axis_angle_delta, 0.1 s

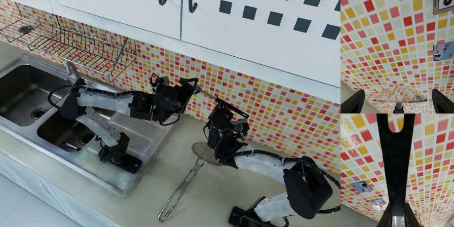R 255 -31 288, 96 26 1, -6 26 -96, 17. L 240 95 322, 98 -15 -11, 6 -26 96, 93. Camera -441 -187 994, 59 32 -74, 48 -88 0

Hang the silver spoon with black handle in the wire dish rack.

right position: 0.1 -0.2 1.1; rotation: 0.95 -0.31 -0.04 2.7; gripper: 0.0
left position: -0.1 -0.2 0.2; rotation: -0.47 0.01 -0.89 0.7; gripper: 9.4
